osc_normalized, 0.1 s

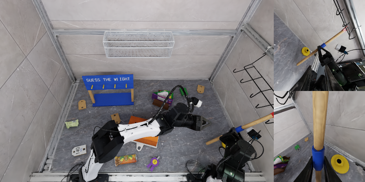R 185 -429 210, 81 -55 -21, -59 -74 -33, 22. L 209 -274 259, 5 -97 -22, -59 -21 78, 31. Camera -121 65 891, 64 -1 -77, -1 -100 1

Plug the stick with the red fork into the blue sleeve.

[-0.002, -0.043, 0.026, -0.086, 0.005, -0.003, 1.00, 0.000, 0.000, 0.000, 0.000, 0.000, 0.000, 0.32]
